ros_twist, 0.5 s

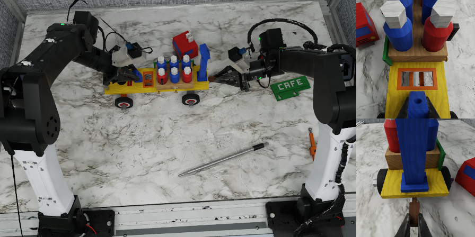R 405 -109 57, 2 93 -36, 100 -4 -4, 11. L 406 141 93, -1 -70 -71, -100 -1 2, 18. Camera -24 27 790, 38 -1 -93, -5 -100 -1

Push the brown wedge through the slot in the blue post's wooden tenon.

right_twist: {linear: {x: 0.003, y: 0.006, z: 0.002}, angular: {x: 0.00, y: -0.04, z: 0.04}}
right_gripper: {position: 0.000}
left_twist: {linear: {x: 0.000, y: -0.001, z: -0.001}, angular: {x: 0.00, y: 0.00, z: 0.00}}
left_gripper: {position: 0.000}
